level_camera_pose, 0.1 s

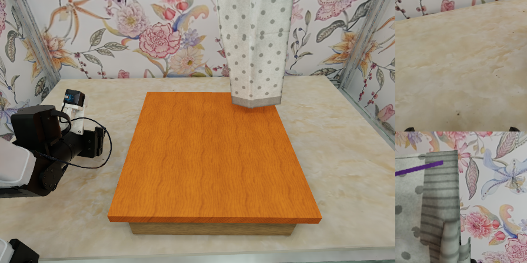R 103 -16 468, -13 28 95, -11 -96 27, 12. L -279 392 461, 1 36 93, 98 16 -7, 68. Camera 472, 0 66 75, 100 0 0
R526496367487528595489404527012 L430598365501536593598516493068

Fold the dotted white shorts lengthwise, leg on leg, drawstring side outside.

R526496367488528595489404527009 L430598365501536593599516493067
